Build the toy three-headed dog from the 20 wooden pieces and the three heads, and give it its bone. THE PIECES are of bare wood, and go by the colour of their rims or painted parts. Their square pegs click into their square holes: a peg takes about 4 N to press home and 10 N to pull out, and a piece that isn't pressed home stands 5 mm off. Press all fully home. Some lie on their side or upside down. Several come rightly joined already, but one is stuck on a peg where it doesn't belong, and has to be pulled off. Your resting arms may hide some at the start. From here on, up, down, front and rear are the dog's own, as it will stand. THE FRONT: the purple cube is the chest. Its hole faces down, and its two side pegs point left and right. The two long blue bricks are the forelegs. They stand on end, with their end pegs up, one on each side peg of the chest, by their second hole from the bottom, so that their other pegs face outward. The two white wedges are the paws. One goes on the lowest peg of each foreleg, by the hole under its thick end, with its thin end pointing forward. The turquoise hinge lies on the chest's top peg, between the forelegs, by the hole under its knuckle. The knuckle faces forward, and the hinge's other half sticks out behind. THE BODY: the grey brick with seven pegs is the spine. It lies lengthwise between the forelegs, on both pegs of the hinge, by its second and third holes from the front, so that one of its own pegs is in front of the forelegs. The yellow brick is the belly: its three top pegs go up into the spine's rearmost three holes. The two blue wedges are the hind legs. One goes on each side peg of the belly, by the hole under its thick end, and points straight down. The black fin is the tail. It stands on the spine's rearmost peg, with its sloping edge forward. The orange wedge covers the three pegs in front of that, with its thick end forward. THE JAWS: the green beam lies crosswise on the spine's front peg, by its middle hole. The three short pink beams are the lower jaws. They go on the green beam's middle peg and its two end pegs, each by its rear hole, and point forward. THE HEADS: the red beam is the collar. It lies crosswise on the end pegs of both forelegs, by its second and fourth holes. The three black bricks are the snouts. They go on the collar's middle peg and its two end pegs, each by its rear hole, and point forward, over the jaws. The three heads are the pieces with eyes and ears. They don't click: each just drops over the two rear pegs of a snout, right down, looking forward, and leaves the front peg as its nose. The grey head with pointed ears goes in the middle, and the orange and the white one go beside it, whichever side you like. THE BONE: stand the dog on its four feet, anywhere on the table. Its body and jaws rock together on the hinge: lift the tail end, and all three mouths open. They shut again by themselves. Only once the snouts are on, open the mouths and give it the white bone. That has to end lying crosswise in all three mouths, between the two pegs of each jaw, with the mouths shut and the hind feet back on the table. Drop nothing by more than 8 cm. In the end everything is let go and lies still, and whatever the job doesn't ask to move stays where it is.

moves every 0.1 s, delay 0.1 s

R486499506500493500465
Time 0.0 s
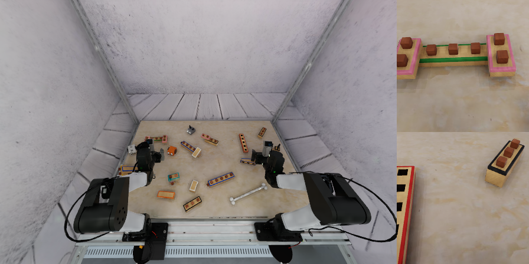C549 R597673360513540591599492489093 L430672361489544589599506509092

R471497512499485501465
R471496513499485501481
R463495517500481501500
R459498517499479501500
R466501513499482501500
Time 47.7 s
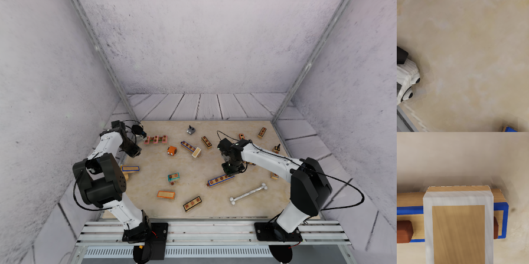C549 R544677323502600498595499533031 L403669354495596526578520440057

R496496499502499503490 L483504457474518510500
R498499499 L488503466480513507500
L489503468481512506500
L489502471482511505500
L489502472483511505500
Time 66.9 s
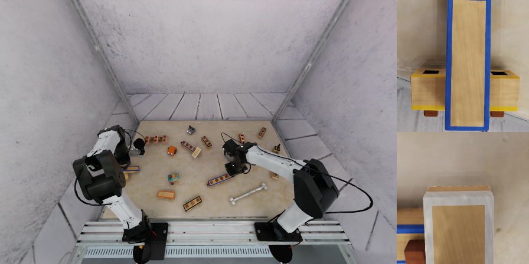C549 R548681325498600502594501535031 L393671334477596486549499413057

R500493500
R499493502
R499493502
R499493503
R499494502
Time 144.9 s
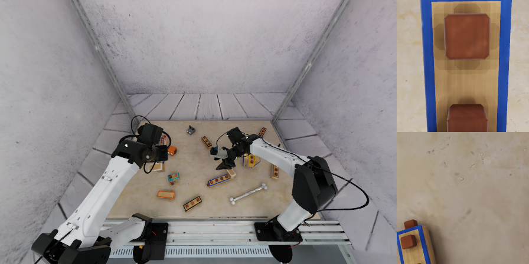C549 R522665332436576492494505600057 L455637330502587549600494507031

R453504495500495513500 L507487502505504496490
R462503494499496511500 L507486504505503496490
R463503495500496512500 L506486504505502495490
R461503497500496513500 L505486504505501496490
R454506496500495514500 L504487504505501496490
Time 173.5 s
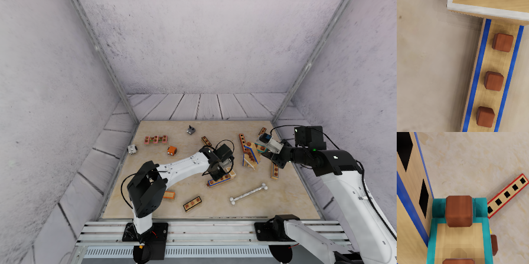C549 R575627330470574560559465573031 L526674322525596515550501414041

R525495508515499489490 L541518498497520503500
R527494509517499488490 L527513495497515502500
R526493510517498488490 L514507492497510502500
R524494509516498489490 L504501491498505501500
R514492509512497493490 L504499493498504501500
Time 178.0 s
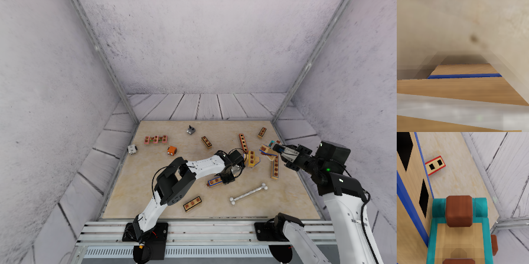C549 R595626333488552584543426552031 L541692323525597508532499405057

L499502500
hold
hold
hold
L500499500500500499460
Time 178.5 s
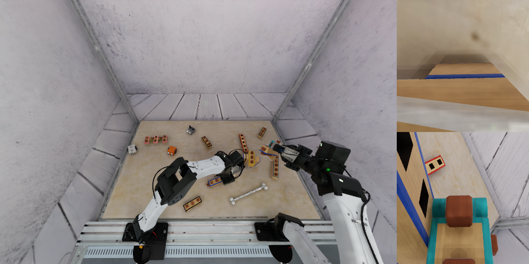C549 R595626333488552584543426552031 L540693323524597508533500406057

L500499500500500499460
L500499500500500500462
L500499500500500500470
L500499500500500500470
L500499500500500500469
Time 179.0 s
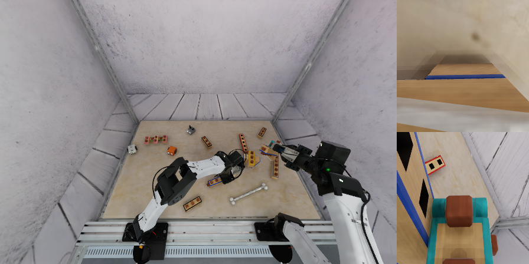C549 R595626333488552584543426552031 L540693323524597508533500406031

L498485501500499499490
L497472503500498499490
L488463502500491499490
L482453503500483499490
L477450503502477497490
L474454503502474497490
R491498512502494500490 L472464502502474498490
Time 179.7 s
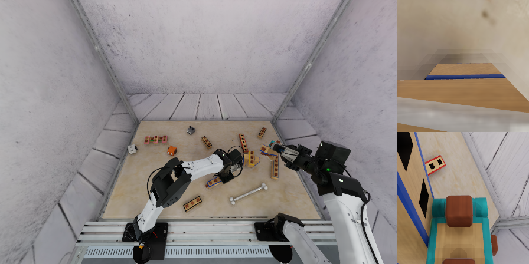C549 R595626333488553584543426552031 L536685321522597510545499411031

R482497524505488500490 L473471504501475499490
R477494530507485499490 L476476505501478499490
R471491534510482499490 L476475506502478498490
R468488535513481500490 L476472505502478498490
R469483530514482500490 L478472505502480498490
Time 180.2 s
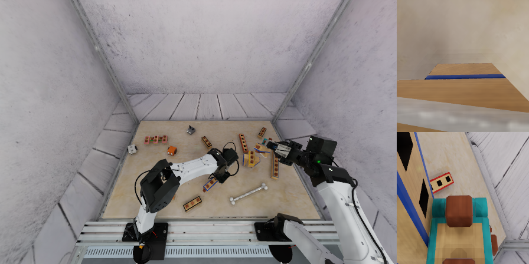C549 R589630341477553582537427558031 L528680320518597514567499426031

R466483530515481500490 L478471505503479498490
R463485530515480500490 L475473505503478498490
R464486526514481501490 L475476504502480499490
R461487524514481501490 L475474505502479498490
R459487522514480501490 L474474505502478498490
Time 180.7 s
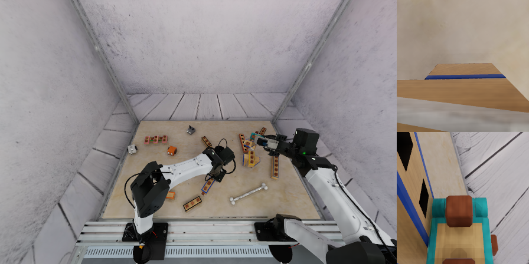C549 R577630351460545580525422557031 L521675320514597518582499443031

R461488519514481501490 L476475504502480499490
R459490518514481502490 L475475503503480499490
R457489516515481502490 L473475503503479499490
R458490513514481502490 L474476503503480499490
R457493510514481502490 L473475504503479499490
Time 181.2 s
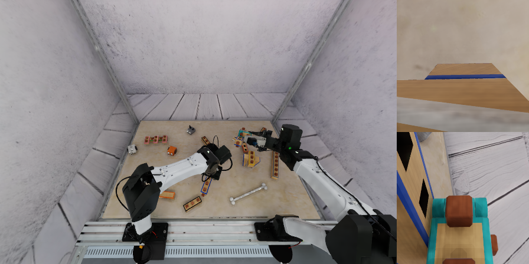C549 R561632359441536572514417553031 L514669320510597522594498465031

R456494508514480503490 L472475503502479500490
R458493506513482503490 L473478502502480500490
R456495503513481503490 L472477501502480501490
R455495501514481503490 L471476501502479500490
R458495499514482503490 L472476501502480500490
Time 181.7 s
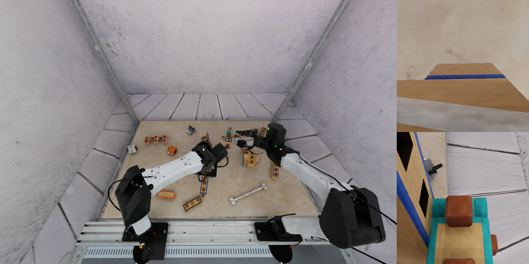C549 R547634361428530563506413548031 L509665320506597523599498485031

R457498496513481503490 L471475502503479500490
R456499493514481503490 L471475502503479500490
R458499492513482504490 L472475501503480500490
R458501489513481504490 L472474501503480500490
R458502487513481504490 L472473501503479500490
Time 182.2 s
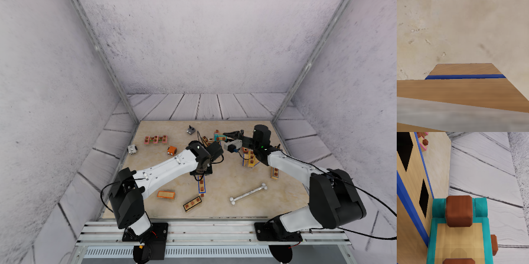C549 R531639360415522548499408540031 L501661320500597523600498508031

R461502486513482504490 L473474502503480500490
R460503482513482504490 L473472502504480500490
R461503480513481505490 L472471502504480500490
R463504479512482505490 L473471501504480500490
R464507476512482505490 L472471501504480500490
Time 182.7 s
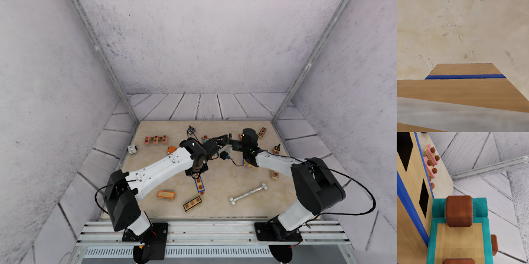C549 R516644355406515531494405531031 L494657319494597522595499530031

R465507473512482505490 L472472500503480501490
R466507472512482505490 L472473499503480501490
R468509470512482505490 L471473499503480501490
R470511468512482506490 L470473498503480501490
R471511468511483506490 L470473497503481501490
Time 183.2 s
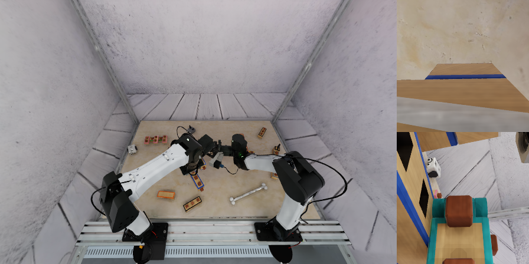C549 R502651344401509509493402519031 L487652320489597520585499553031

R473512465511483506490 L476476497503486501490
R475512463511483506490 L481480497503491501490
R478512465511484506490 L486484498503495502490
R484508474509488505490 L488485499503497502490
R488507477508490504490 L486488500503495501490
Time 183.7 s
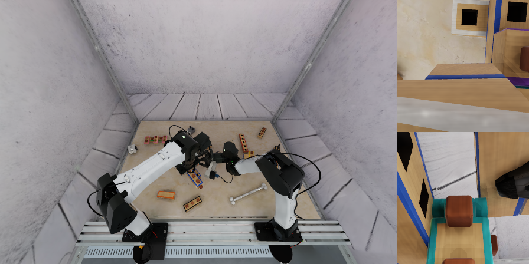C549 R492657332401504491495401510031 L484650319486597518579500562031

R490505478507490504490 L485490501504493501490
R491506479506491504490 L485493500503493501490
R492508480505491503490 L486496499502493501490
R493507482504492502490 L488499499501494501490
R494506485504494502490 L488500499501495501490
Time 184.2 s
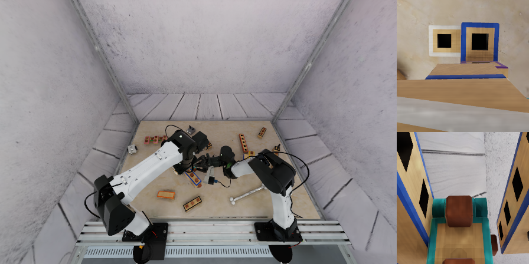C549 R489659326402501482498400505031 L481649319486597519575498566031

R495505488504495502490 L489499499501496501490
R495506489503496502490 L490499499502496501490
R495507489503496501490 L491499499502496501490
R495507490502496501490 L491499499502496501490
R496505492502497501490 L492498500502497501490
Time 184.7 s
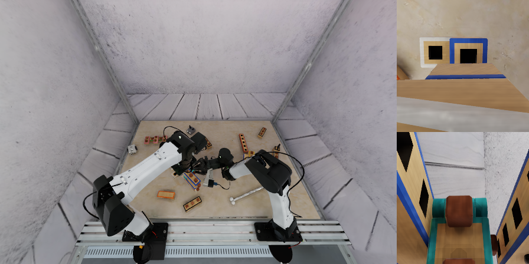C549 R488661322403500477499400501031 L480650319484597518572499570031

R498505494 L492497501
R498503496 L492496501
R499503497 L492496500
R499503497 L493496500
R499504497 L494497499
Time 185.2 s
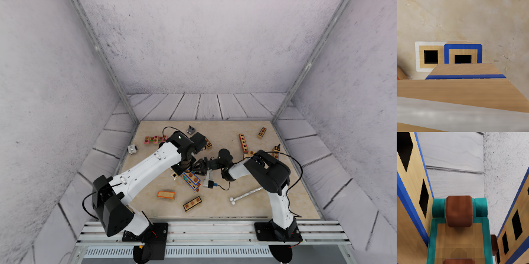C549 R487661321403500476500400500031 L479650319484597519571498571031

R499504497 L496498499
R499503498 L497500499
L498500499
L498501499
hold
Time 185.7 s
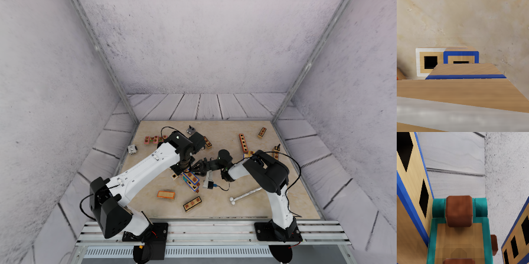C549 R487662320403500475500400500031 L478650319483597520570497571031

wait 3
L501503499499501501490
L501506499499502501490
L501507499499503501490
L502507500
L504504502
L505502503502502499490
L505501503502502499490
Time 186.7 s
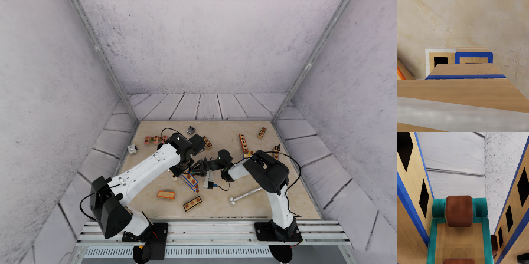C549 R487662320403500475500400500031 L477652318481597517570501571031

L505501503502502499490
L505500503502502499490
L505500503
L504499503
L503500502
